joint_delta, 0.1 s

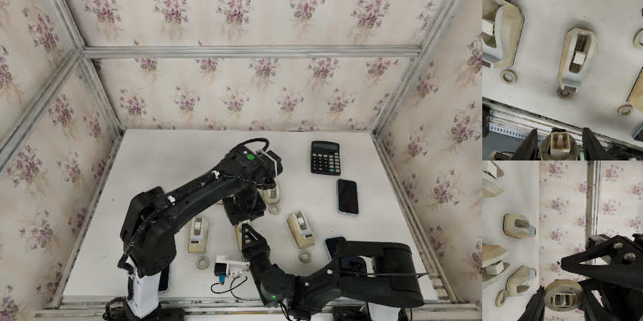R joints 81 106 30 74 61 -89, 198 35 158, 94 35 -1, 0 2 100, 37. L joints -49 109 102 -86 0 -68, 228 44 165, -3 4 -100, 34 -94 -5, 44. Camera -135 59 870, 64 -2 -77, -1 -100 1

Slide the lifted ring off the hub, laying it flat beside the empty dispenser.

R500500500500500500490 L495499500501497495484
